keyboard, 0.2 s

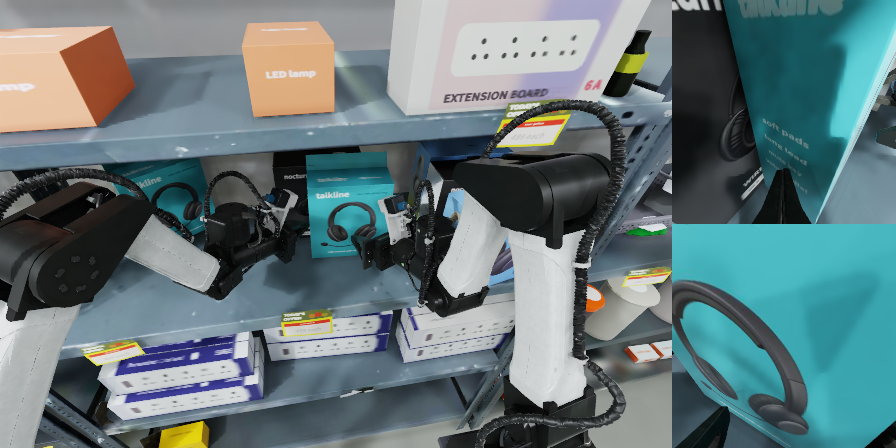R 82 472 526, -53 20 82, 84 2 54, 94. L -72 465 538, 69 18 71, 71 1 -70, 0. Camera 547, 0 65 76, 100 0 0

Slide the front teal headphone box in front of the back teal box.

R> a3 f1 s1 e1 L> d5 f1 s3
